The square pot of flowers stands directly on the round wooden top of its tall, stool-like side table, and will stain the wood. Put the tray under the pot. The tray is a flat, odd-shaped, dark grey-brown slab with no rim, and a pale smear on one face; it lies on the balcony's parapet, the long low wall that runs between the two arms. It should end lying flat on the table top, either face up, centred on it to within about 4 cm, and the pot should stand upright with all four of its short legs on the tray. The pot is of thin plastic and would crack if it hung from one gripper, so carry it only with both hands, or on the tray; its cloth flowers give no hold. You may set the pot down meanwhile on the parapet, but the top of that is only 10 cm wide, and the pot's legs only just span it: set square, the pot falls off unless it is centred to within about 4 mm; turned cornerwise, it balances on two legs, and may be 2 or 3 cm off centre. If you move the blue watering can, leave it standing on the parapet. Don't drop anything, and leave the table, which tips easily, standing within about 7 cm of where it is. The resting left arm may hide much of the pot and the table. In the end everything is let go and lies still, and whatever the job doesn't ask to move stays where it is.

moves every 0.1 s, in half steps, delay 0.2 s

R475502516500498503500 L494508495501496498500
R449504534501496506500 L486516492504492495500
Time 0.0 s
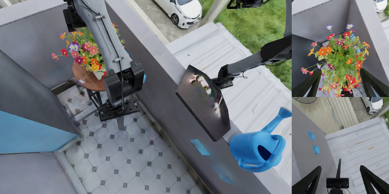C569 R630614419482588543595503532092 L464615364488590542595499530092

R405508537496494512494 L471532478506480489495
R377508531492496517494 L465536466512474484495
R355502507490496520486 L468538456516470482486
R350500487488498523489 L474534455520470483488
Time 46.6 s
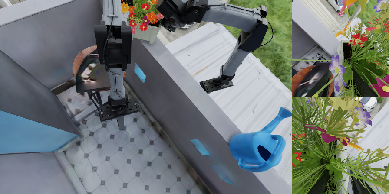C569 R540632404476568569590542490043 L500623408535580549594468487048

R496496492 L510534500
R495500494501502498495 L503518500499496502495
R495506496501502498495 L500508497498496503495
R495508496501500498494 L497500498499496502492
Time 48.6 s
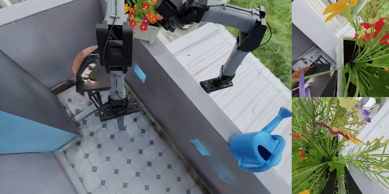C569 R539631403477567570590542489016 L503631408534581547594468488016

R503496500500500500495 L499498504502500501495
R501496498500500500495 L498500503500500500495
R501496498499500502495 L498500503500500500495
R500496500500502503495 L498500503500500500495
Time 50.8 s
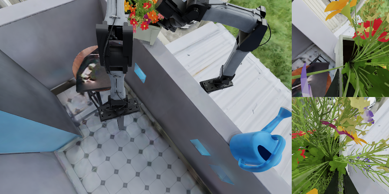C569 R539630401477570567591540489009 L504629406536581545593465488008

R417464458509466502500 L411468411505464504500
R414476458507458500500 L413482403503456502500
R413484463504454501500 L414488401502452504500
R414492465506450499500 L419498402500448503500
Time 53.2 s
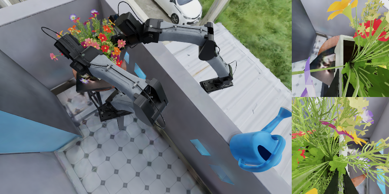C569 R478654374429568519558542569009 L453653348477580556561467572008

R494512501 L500508500
R494512501 L500508500
R496510502 L501508498
R496510502 L501506498
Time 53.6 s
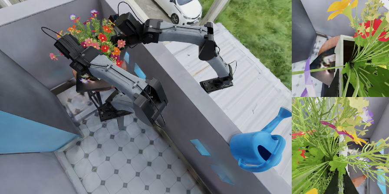C569 R478654375429567519558542570009 L453653348477579556561467572008

R497510500 L503506500
R497510500
R500510500
R500510500
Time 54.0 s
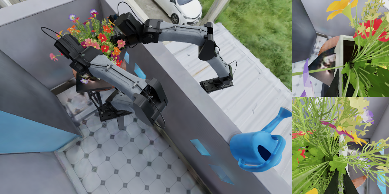C569 R477654375428567518557542570009 L453653348477580556561467572008

R500510500
R500508500
R500508500
R500508500
R500508500
R500508500
R500508500
R500508500
R500508500
R500508500
R500506500
R500506500
R500506500498500499535 L500500500500500500536
R500506500498502499535 L500500500500500500536
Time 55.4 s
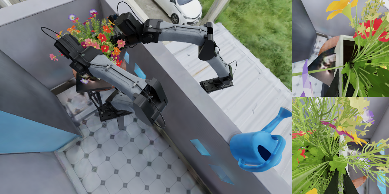C569 R477654375428567518557542571009 L452653348477580556561467572008

R504500501502502497518 L499494504504502501518
R503480500507500500500 L500488507506502502500
R503478500507500500500 L500488507506502502500
R502480501507500500500 L500488507506502502500
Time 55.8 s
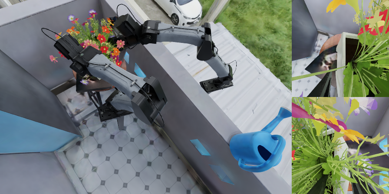C569 R477658375429569515557544569043 L452656347478582552559469574043

R507468508507500500500 L498474503506502502500
R510458513506500502500 L494462498
R517440518 L488438493
R520420520 L476414492507502508500
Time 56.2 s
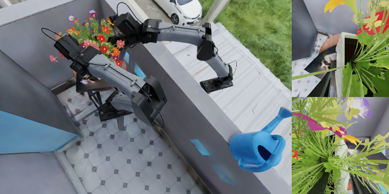C569 R477656375429569516558543569043 L453655347479582553559468574043

R533388532502500507500 L472392494513494502500
R544364538502500511500 L475382494519484494500
R561354536498500513500 L481366506521490506500
R572340534495502516500 L488358513520496517500
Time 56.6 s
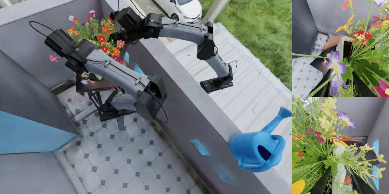C569 R481652378433572517560540569043 L451644344479582554555465576043

R572350527501498516500 L496366515512506527500
R571382515503494510500 L502380514504512531500
R559426504504492501500 L503404510501512526500
R552456501502492497500 L500422503498510523500
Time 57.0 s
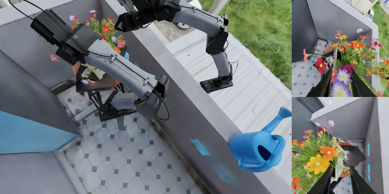C569 R491630385429568519560544567043 L450623345471574560557463573043

R534474498502492497500 L496452499496506515500
R525478496501494498500 L494472498496504512500
R519478494502494501500 L494484498497502508500
R516476492500494503500 L496488499497502508500
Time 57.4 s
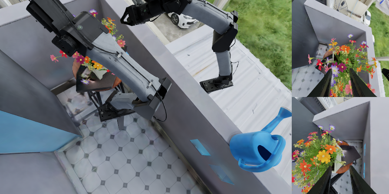C569 R496625387430568519559542569043 L451613346468571562563467570043

R515476494 L496486499497502508500
R515474494 L496486499497502508500
R514476495 L496490499
R510486497 L498494499
